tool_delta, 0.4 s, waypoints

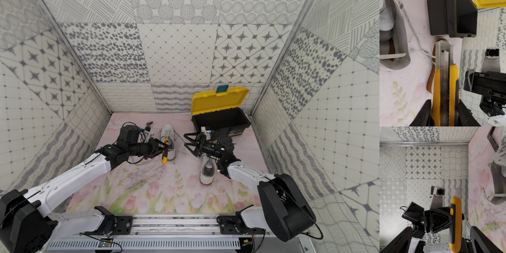R -10 553 361, -92 2 38, 1 100 -2, 78. L -123 588 338, 76 55 35, 56 -82 6, 33. Camera 800, 0 78 63, 100 -1 0

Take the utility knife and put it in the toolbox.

R500500500 L546549533455501489467
